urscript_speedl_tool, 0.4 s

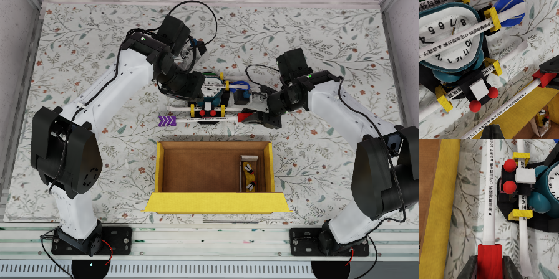R 104 786 324, -65 76 -1, -2 -1 100, 26. L -20 743 360, 51 86 -2, 79 -47 -39, 0. Camera 867, 1 95 31, 100 -1 0

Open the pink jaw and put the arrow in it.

speedl(in_tool([0.000, 0.000, 0.000, 0.00, 0.00, 0.00]), a=5) # right
rq_move(204) # right
speedl(in_tool([0.000, 0.000, 0.000, 0.00, 0.00, 0.00]), a=5) # left
rq_move(255) # left
